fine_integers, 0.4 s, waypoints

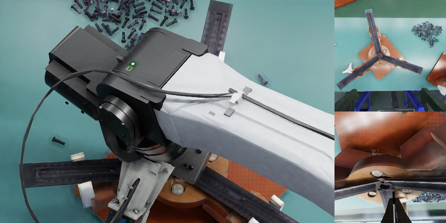R 236 11 106, 30 -12 -95, 32 95 -2, 5. L 272 351 316, 48 -2 -88, 0 -100 2, 92. Camera -95 -25 836, 45 6 -89, 16 -99 1
23592,1090,10564,4477,27799,-1039,500,27214,35050,31573,30222,148,7713,9220

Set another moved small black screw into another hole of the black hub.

23474,1092,10365,4470,27804,-1056,0,27228,35050,31582,30220,148,7724,9220
